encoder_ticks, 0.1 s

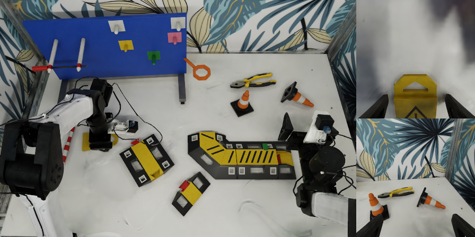R joints -8 82 12 66 -3 1, 366 -343 160, 99 -7 -8, -8 -100 -2, 91. L joints -8 118 80 -52 -3 76, 372 266 14, 0 6 -100, -99 -10 0, 76. Camera -10 -2 861, 48 2 -88, 1 -100 -2
1962,2986,2190,2802,2018,2060,91,1960,3392,2958,1461,2011,2911,76

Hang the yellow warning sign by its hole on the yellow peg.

1962,2986,2190,2802,2018,2060,91,1960,3392,2958,1462,2011,2911,71
